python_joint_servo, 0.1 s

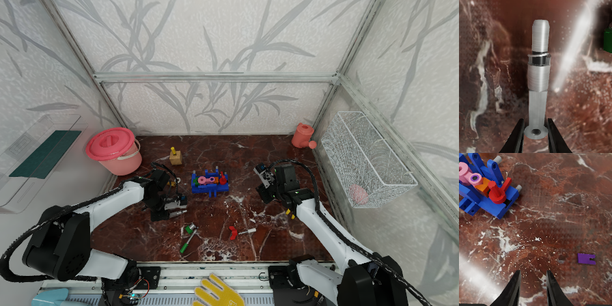R joints 13 69 43 -24 -14 -17, 307 -191 127, 55 38 -74, 57 -82 0, 28. L joints -17 89 51 -54 6 56, 221 217 34, -6 -10 -99, -95 -29 9, 21. Camera -53 -57 797, 64 0 -77, 0 -100 0
right.servo_j([0.224, 1.212, 0.753, -0.424, -0.252, -0.298])
right.gripper.move(0.028)
left.servo_j([-0.303, 1.550, 0.884, -0.938, 0.109, 0.975])
left.gripper.move(0.021)

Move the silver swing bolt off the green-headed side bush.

right.gripper.move(0.027)
left.servo_j([-0.232, 1.582, 0.930, -0.920, 0.003, 1.187])
left.gripper.move(0.011)
